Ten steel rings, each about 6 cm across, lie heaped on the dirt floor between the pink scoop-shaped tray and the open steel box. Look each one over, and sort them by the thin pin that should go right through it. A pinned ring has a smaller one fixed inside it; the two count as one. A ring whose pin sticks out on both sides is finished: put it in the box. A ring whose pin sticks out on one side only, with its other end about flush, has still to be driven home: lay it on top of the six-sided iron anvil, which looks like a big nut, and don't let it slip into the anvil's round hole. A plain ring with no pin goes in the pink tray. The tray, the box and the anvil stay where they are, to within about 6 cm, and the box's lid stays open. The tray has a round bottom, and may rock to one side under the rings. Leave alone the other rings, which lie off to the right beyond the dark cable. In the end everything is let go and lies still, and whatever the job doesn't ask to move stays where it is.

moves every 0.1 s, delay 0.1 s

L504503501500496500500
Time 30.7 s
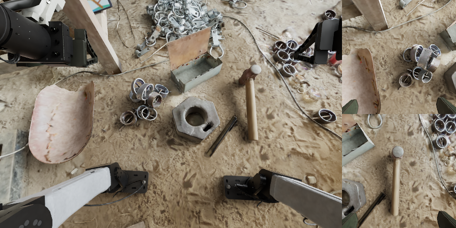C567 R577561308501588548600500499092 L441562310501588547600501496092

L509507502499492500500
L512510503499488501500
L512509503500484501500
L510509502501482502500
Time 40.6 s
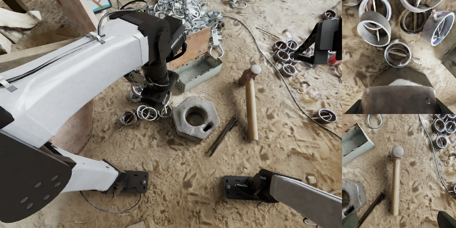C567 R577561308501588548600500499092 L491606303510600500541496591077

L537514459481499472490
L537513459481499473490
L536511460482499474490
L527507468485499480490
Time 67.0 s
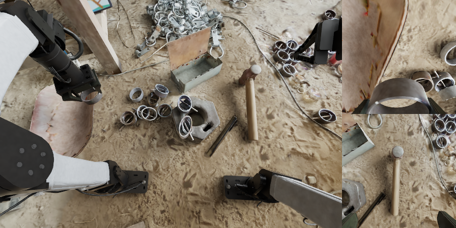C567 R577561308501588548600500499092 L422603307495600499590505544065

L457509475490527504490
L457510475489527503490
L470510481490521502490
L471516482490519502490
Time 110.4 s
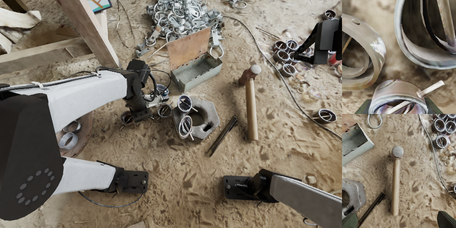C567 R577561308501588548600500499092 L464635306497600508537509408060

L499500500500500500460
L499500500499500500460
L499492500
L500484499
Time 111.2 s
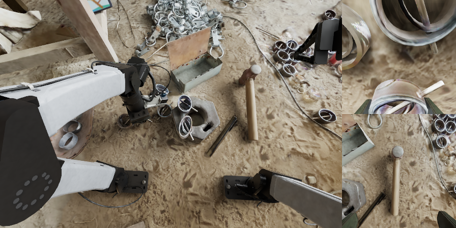C567 R577561308501588548600500499092 L463629301495600500537502407060

L505443517509500497490
L504446514508500497490
L503461512508500498490
L503475510508500498490
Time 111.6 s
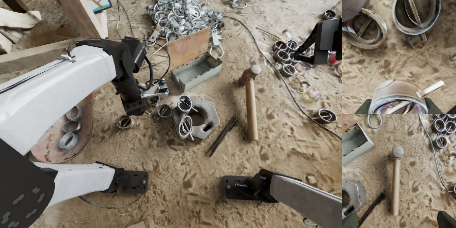C567 R577561308501588548600500499092 L464614304496600503537504407060

L502484508506500498490
L502486507505500498490
L502486507505500498490
L502486507505500498490
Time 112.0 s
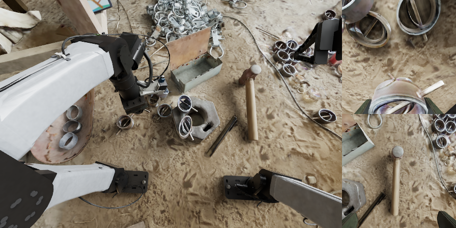C567 R577561308501588548600500499092 L464613304496600504538505407060

L502488506505500498490
L502491503503501499490
L501496501
hold
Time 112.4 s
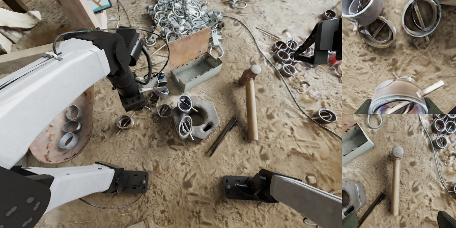C567 R577561308501588548600500499092 L464610306497600508538509408060

hold
hold
L508500506501505499490
L516500512501509499490
L526500519501516498490
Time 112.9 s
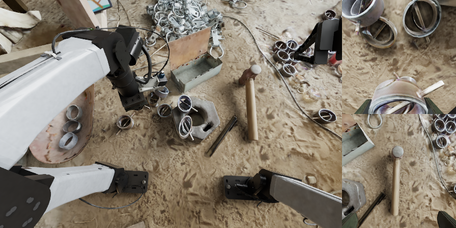C567 R577561308501588548600500499092 L465609307497600509537509407060

L534504524501520498490
L529507519500518498490
L531506520501519497490
L534505522501521496490
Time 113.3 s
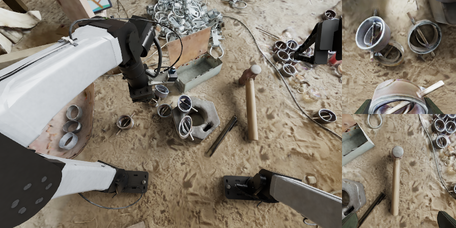C567 R577561308501588548600500499092 L473608314500599512520512403060

L532505520501519496490
L534507520501520497490
L536507521501522497490
L531507518501518497490
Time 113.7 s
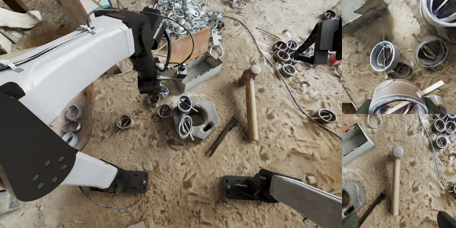C567 R577561308501588548600500499092 L482608322505599515501515401060

L532507518501519497490
L535506521502521497490
L541506525503523497490
L542508524503524497490
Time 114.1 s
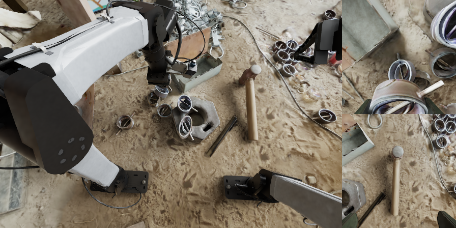C567 R577561308501588548600500499092 L491607330509598518484519403060

L540508522504524498490
L538507522504523498490
L537506520504522498490
L536506520504521497490
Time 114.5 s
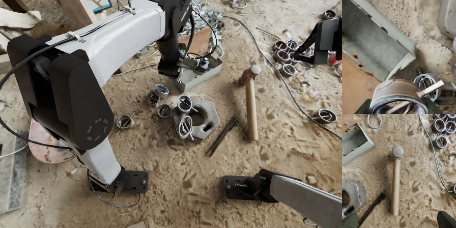C567 R577561308501588548600500499092 L501607339514597522464526410060

L535506518504521498490
L534506518504520498490
L533505517504519498490
L532506515504519498490
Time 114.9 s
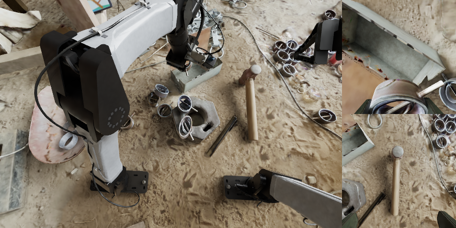C567 R577561308501588548600500499092 L510605346520595526450532420060

L530506513503518499490
L529507511503517499490
L529509511503516499490
L528510510503516500490
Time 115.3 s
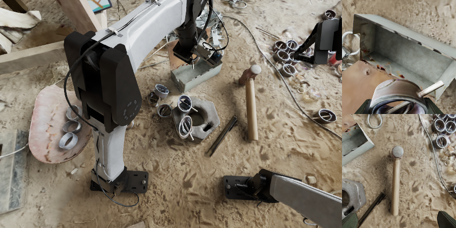C567 R577561308501588548600500499092 L517603352525592529439538430060

L529514511503516500490
L529517511503517500490
L529530511502517501490
L529541510501516501490
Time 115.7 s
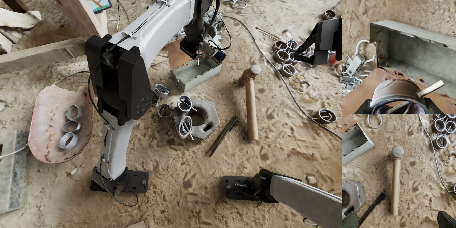C567 R577561308501588548600500499092 L524604358528591532430542442060

L523539506500513501490
L517540501499509501490
L512536499498507500490
L509539496496505500490
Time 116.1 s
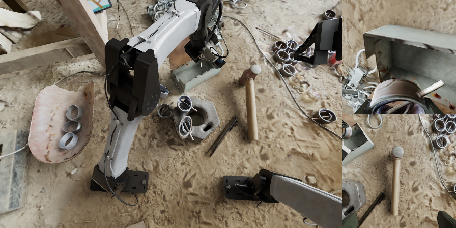C567 R577561308501588548600500499092 L528612362530590533426544449060

L506539492494504501490
L505540492494503502490
L504540492494503502490
L504539492494503502490
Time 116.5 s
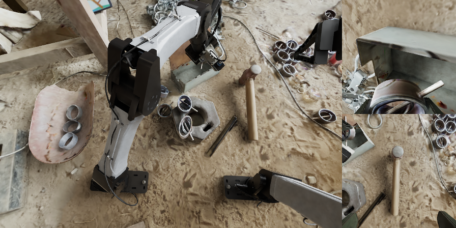C567 R577561308501588548600500499092 L529616362531590532425543450060

L503539492494503502490
L503538492494502502490
L503537492494502502490
L502536492495502502490
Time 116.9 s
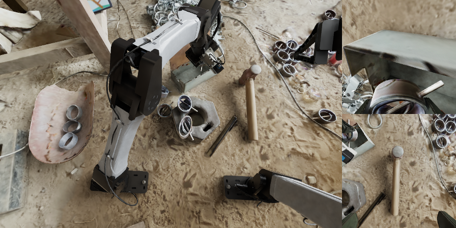C567 R577561308501588548600500499092 L529619362531590531424543450060

L502536492495502502490
L501533492494502502490
L501528492495501502490
L501526493495501502490
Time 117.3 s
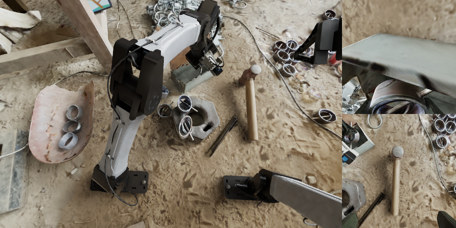C567 R577561308501588548600500499092 L529622361531590530424542450060

L501525493495501502490
L501524493496502502490
L501524493496502502490
L501521494496501501490
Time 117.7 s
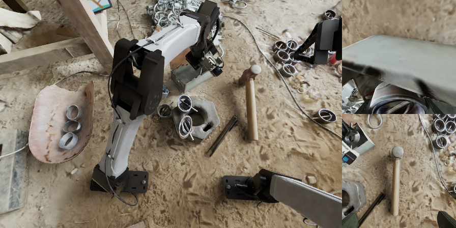C567 R577561308501588548600500499092 L529624361530591529424541450060

L501515495497501501490
L503506497
L504499498
L503497499
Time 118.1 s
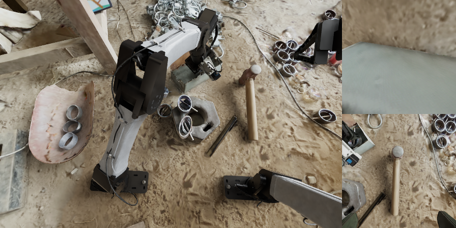C567 R577561308501588548600500499092 L529629360529592526423538449060

L502498499
L500498500
L500498500
L500498500
